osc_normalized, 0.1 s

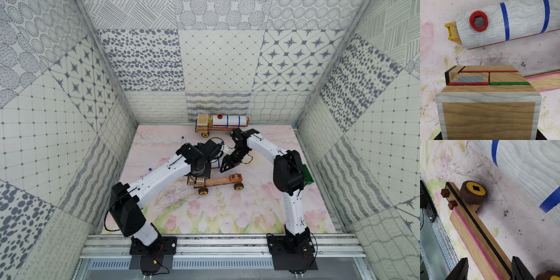R 330 -22 100, -32 59 -74, 55 -52 -65, 42. L 268 108 187, 33 4 -94, -8 -99 -7, 63. Camera -112 59 894, 63 -1 -78, -1 -100 0

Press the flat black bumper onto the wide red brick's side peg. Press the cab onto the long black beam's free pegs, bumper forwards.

[0.002, -0.001, -0.001, 0.000, 0.000, 0.000, 0.03, 0.009, 0.003, -0.039, -0.011, 0.026, 0.052, 0.49]
